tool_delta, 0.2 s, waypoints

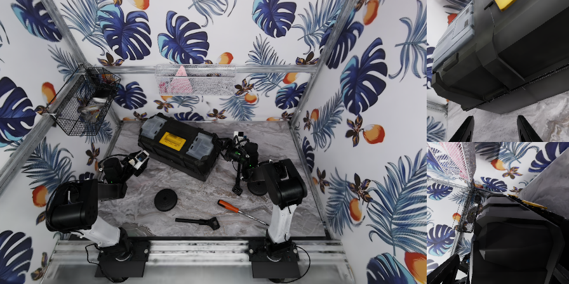R 20 717 559, -81 3 59, 18 96 20, 92. L -353 771 525, 32 28 91, 68 59 -43, 51. Camera 894, 0 78 63, 100 0 0

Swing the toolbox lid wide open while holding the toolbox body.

R505490498503502499501 L449472516500502448499
